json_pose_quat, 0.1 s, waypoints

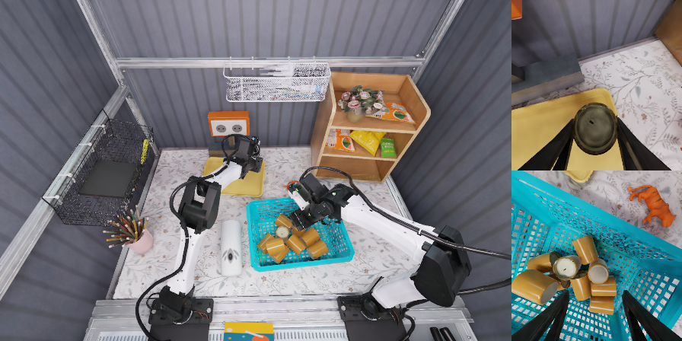R 260 -104 135, 29 16 -94, 50 -87 0, 72. L 586 64 77, 69 -27 -67, -36 -93 1, 52. Camera -123 60 873, 63 0 -77, -2 -100 -1
{"right": {"position": [0.260, -0.104, 0.135], "rotation": [0.041, -0.953, -0.253, -0.162], "gripper": 0.072}, "left": {"position": [0.586, 0.064, 0.077], "rotation": [0.079, 0.900, -0.164, 0.396], "gripper": 0.052}}

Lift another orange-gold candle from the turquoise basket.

{"right": {"position": [0.263, -0.105, 0.090], "rotation": [0.037, -0.954, -0.256, -0.155]}, "left": {"position": [0.599, 0.062, 0.060], "rotation": [0.075, 0.898, -0.159, 0.403], "gripper": 0.010}}
